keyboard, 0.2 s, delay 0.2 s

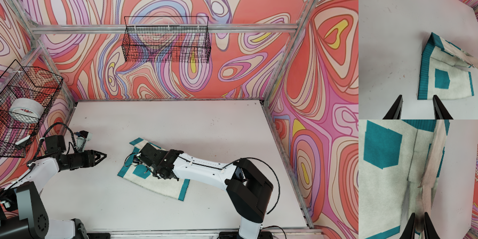R -72 770 406, -11 81 58, 17 -56 81, 11. L -342 778 434, 57 64 52, 81 -53 -24, 40. Camera 887, 0 77 63, 100 0 0

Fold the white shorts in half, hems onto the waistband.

R> a7 f15 s21 i3 l1 x11
